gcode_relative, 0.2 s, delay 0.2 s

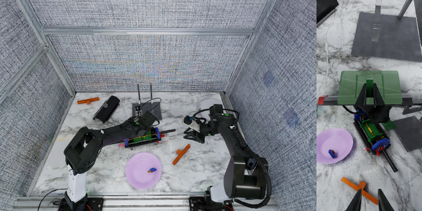R 287 -201 170, 17 73 -66, 97 -23 0, 26. L 410 46 84, 69 13 -71, 20 -98 2, 10. Camera -126 -51 887, 65 -1 -76, -1 -100 1

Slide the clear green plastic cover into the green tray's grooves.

T1 G91 G1 X0.0 Y0.0 Z0.0 A0.0 B0.0 C0.0 S26.2
T2 G91 G1 X0.4 Y0.3 Z0.0 A-0.1 B0.0 C-0.1 S0.0
